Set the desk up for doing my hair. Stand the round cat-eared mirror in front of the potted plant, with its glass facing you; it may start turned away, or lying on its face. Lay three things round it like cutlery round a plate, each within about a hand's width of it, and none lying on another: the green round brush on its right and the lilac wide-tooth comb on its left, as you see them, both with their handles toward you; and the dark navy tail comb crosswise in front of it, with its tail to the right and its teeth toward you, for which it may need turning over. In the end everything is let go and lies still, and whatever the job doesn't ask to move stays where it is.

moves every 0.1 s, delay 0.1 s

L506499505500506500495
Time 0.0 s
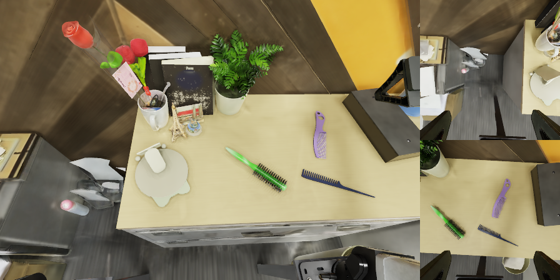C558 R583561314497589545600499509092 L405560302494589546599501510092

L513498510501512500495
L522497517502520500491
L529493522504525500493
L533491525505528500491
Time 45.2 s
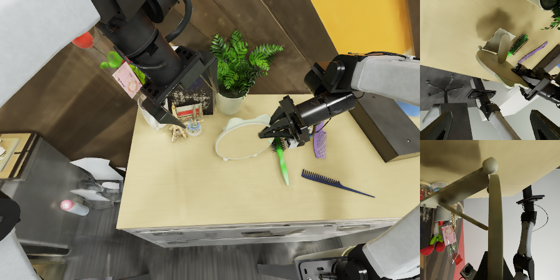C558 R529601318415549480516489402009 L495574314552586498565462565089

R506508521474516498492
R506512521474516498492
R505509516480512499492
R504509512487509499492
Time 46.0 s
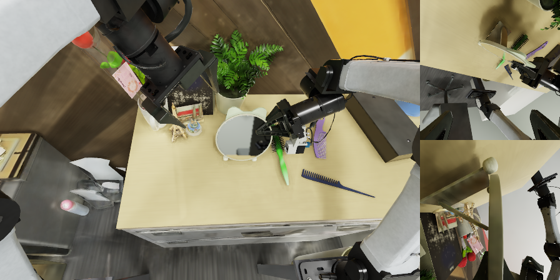C558 R531608325413545481499460409009 L495574314552586498565462565089

R504509504495504499492
R504510502495503499492
R504512500494503499492
R504514500494503500492
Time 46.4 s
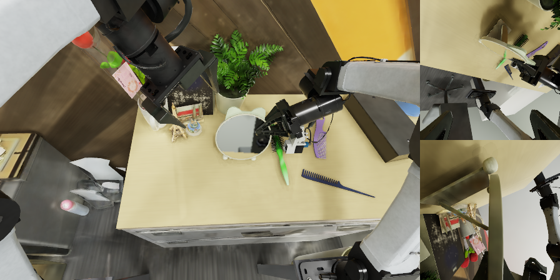C558 R531610326413545482498460408009 L495574314552586498565462565089

R504512499495503500492
R504509500495503500492
R504505500495503499492
R503504500495503499492
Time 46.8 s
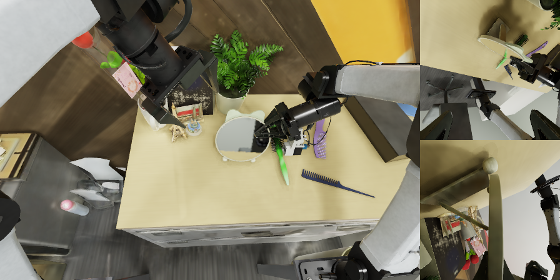C558 R531612326413545482498460408009 L495574314552586498565462565089

R503505500495503499492
R503505500495503499492
R503504500496502500492
R502503500497501500492
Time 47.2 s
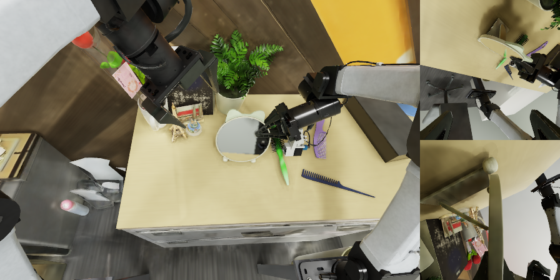C558 R531612326412545483496458409009 L495574314552586498565462565089

R501502500
hold
hold
hold
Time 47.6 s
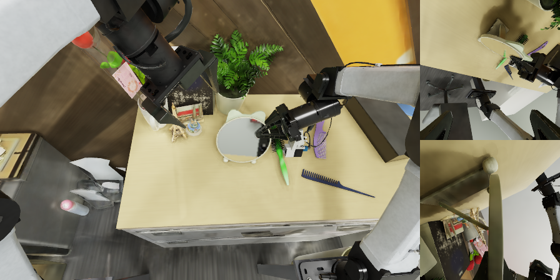C558 R532613326412545482496456410009 L495574314552586498565462565089

hold
hold
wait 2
R500499501501500500540
R500499501501500500540
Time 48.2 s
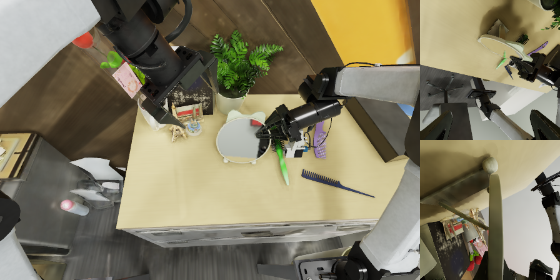C558 R531613325412544482496455411016 L495574314552586498565462566089

R501500500501500499533
R501502500501500498509
R502502500
R502502500
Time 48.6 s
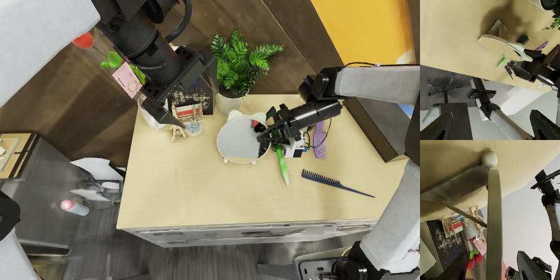C558 R531612326411543482496455411056 L495574314552586498565462566089

R502502500
R501502500
R509499501
R516495503
R528492504503499495500
